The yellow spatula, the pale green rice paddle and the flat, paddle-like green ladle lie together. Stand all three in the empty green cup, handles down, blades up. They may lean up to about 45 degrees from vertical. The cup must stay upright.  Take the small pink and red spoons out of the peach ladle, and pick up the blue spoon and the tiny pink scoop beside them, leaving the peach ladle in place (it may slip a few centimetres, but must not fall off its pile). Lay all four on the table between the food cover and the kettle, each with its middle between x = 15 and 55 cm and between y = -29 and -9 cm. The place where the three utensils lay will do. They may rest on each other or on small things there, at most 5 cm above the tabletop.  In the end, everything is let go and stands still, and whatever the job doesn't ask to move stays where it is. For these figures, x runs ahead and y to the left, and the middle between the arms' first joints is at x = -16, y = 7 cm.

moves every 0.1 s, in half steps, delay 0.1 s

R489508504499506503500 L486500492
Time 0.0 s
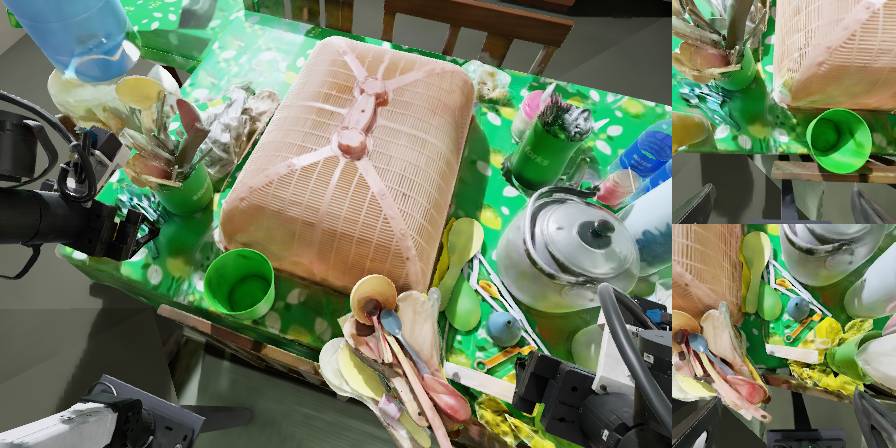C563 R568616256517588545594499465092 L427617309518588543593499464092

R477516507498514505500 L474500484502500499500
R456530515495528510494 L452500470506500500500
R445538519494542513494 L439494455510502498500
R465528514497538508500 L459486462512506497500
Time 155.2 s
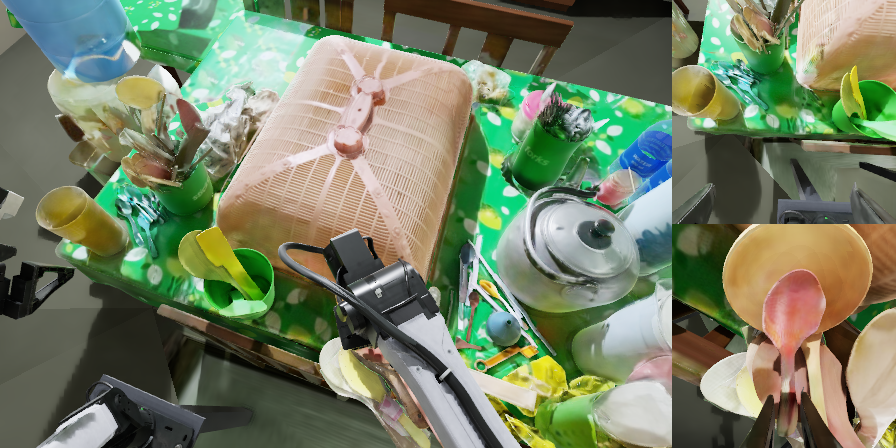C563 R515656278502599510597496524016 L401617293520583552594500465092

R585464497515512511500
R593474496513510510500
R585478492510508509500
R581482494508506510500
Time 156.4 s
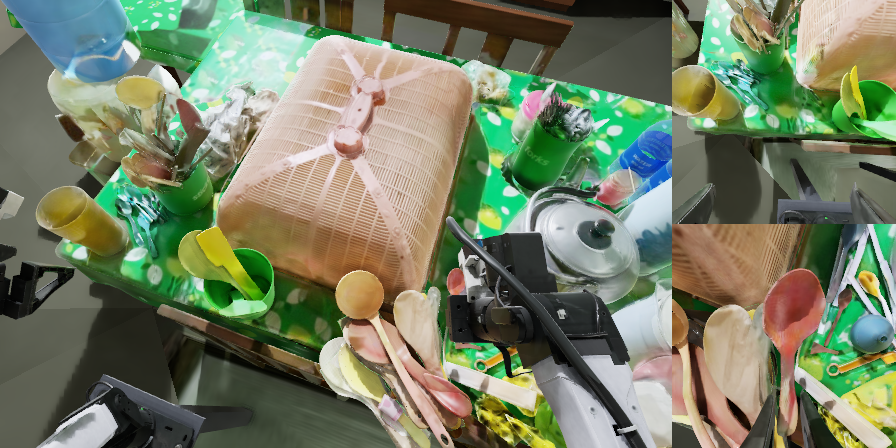C563 R554651281496597525600504501016 L401617293520583552594500465092

R553510492508504510500
R542524492506506509500
R536538499506508509500
R527560498501510508500
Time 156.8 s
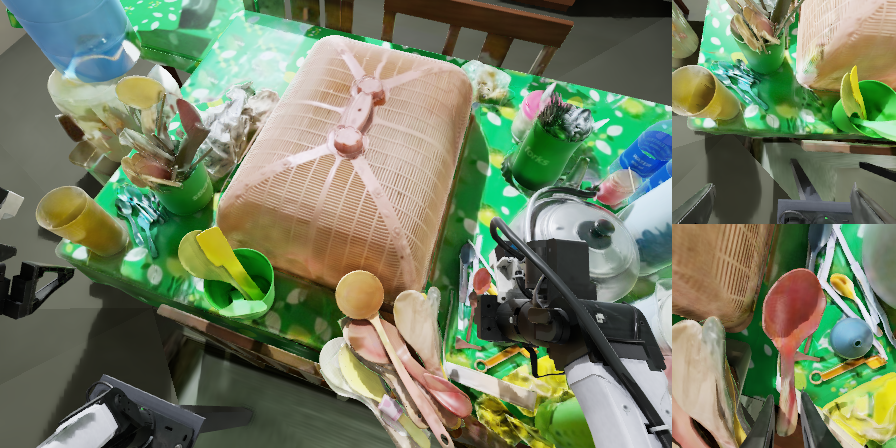C563 R564655283495596529600507494016 L401617293520583552594500465092

R516576496499510509500
R503568492495508509500
R496578491490510508500
R494584496492512507500
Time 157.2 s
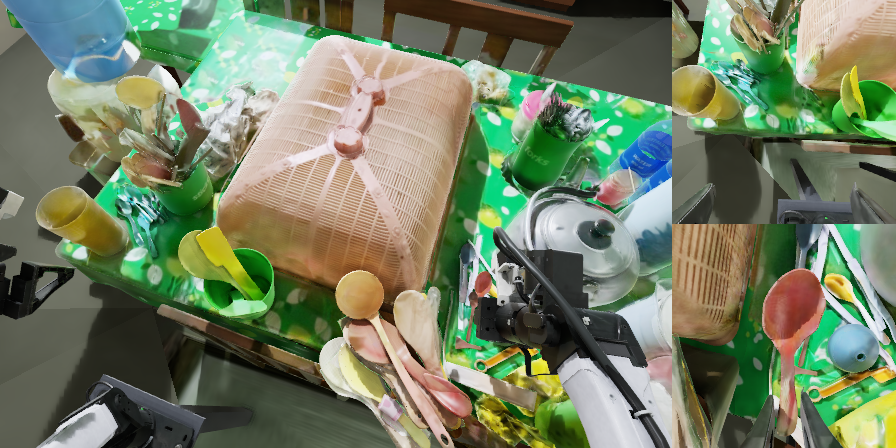C563 R567664285495595530599508490016 L401617293520583552594500465092

R491584495492512507500
R491582488490512506500
R489570489491510506500
R487562490493508505500
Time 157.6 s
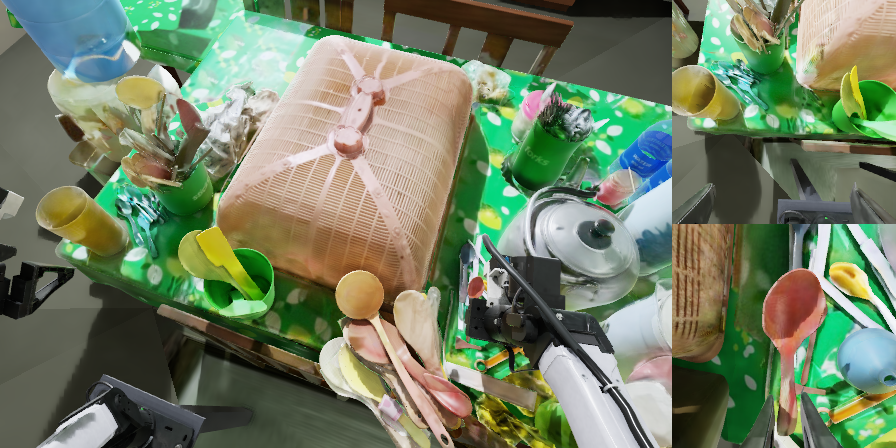C563 R567675286495596529598510485016 L401617293520583552594500465092

R489550487494504502500
R490544487494504502500
R493538488
R495538487
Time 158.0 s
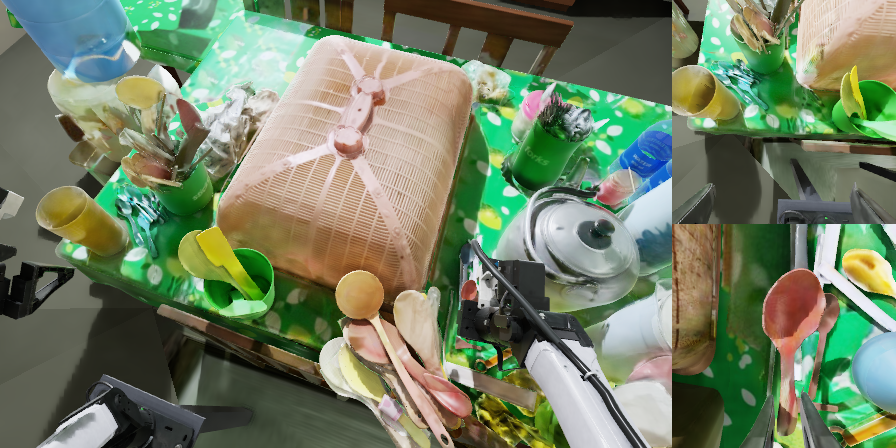C563 R566682287494596528598511482016 L401617293520583552594500465092

R494536485
R494534485
R494526485
R495526483
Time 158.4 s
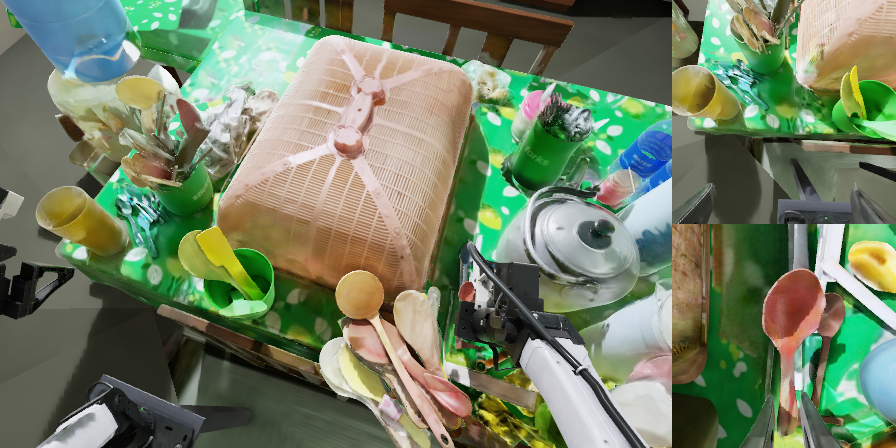C563 R566686287494596528598512481016 L401617293520583552594500465092

R494528485
R494526485
R495522483
R496518484
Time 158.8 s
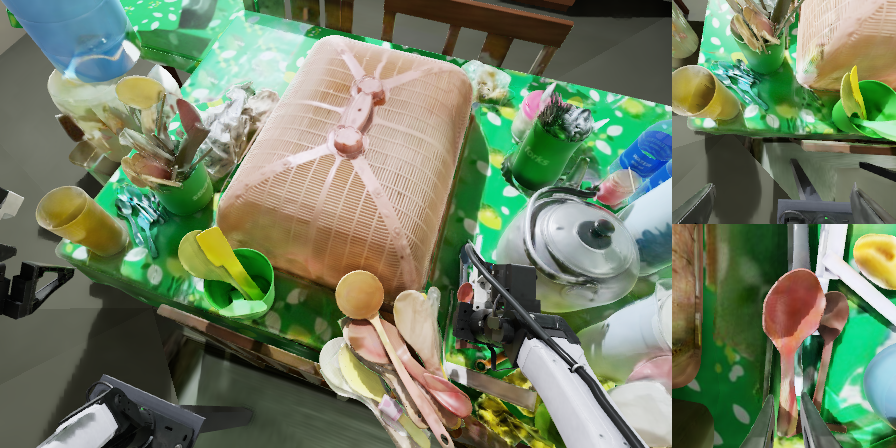C563 R566687287494596528598512481016 L401617293520583552594500465092

R496514484
R496514484
R496514484
R496514484
R496514484
R496510489
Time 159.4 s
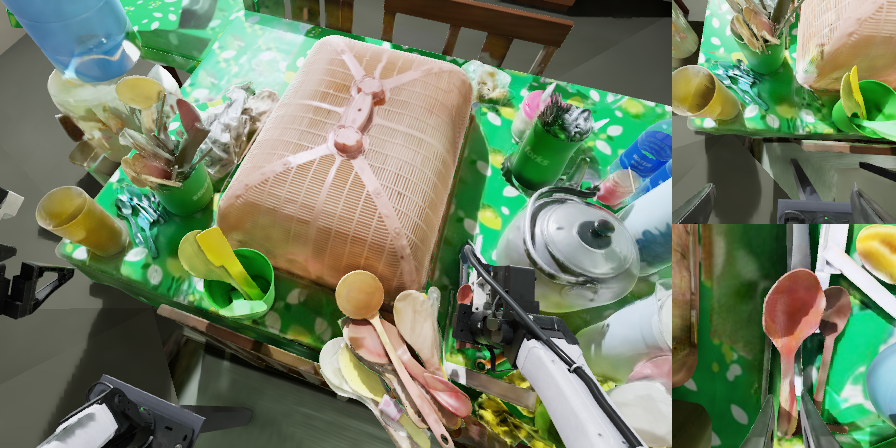C563 R566689286494596527597512481016 L401617293520583552594500465092

R496504495
hold
hold
hold
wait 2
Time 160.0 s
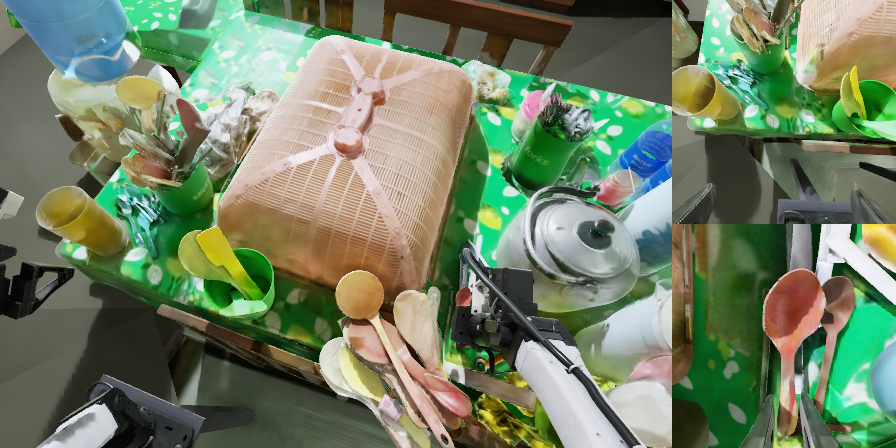C563 R565689286494596526597512481016 L401617293520583552594500465092

hold
hold
hold
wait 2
R503498501500500500514
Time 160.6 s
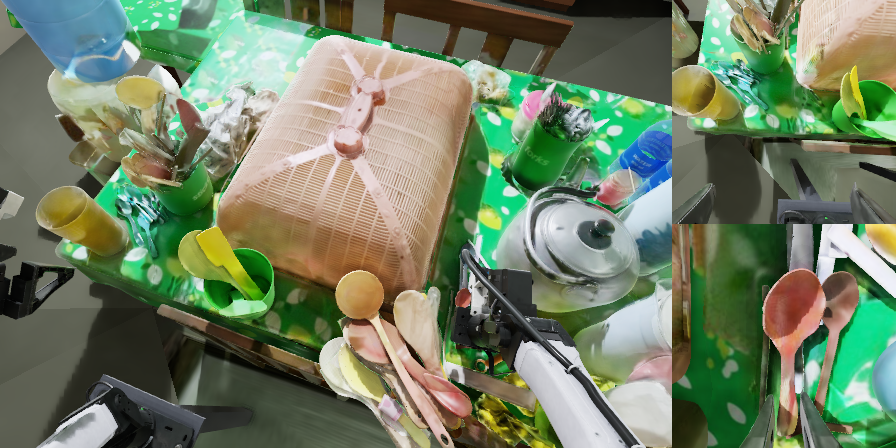C563 R565690285494596526597512481016 L401617293520583552594500465092

R501498502500500500510
hold
hold
hold
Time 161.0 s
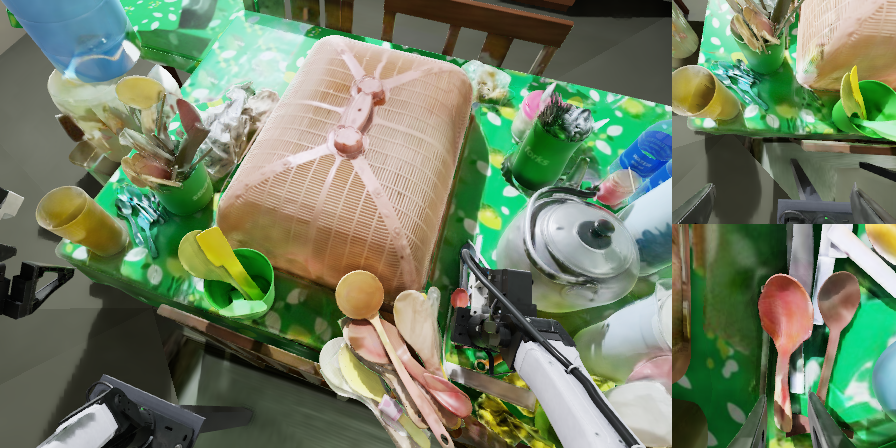C563 R565690285494596526597512481027 L401617293520583552594500465092

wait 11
R501496502
hold
R501498504
R501496504
R502488506504500500500
R503478507508500499500
R504450509512500497500
R506422510516500498500
R511382506518500497500
R516354509519500495500
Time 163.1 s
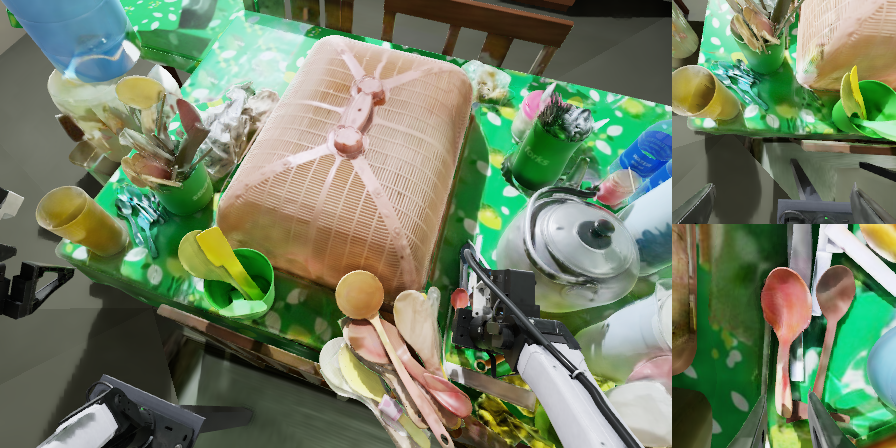C563 R565686284494596525597512481027 L401617293520583552594500465092

R519340503517500495500
R522338500517500493500
R523358498515500494500
R525378497513500495500
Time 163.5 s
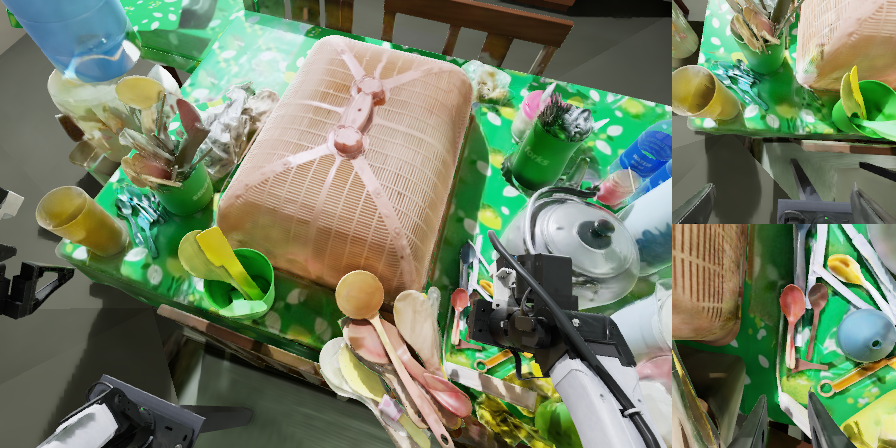C563 R565666283494596528598512481027 L401617293520583552594500465092

R523422498509500496500
R519456499507500497500
R514482497
R511490496503500497500
